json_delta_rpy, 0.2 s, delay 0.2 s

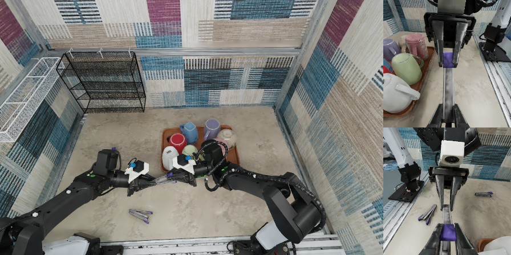R 227 18 181, -8 97 -22, 100 9 4, 18. L 220 88 152, 8 -91 -40, -99 -10 3, 16. Camera -123 -58 883, 64 -1 -77, -3 -100 -2

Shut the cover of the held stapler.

{"right": {"position": {"x": -0.4, "y": 0.0, "z": 0.0}, "rotation": {"roll": -0.2, "pitch": -0.1, "yaw": 0.0}, "grip": 0.15}, "left": {"position": {"x": -0.1, "y": 0.1, "z": -0.3}, "grip": 0.00}}
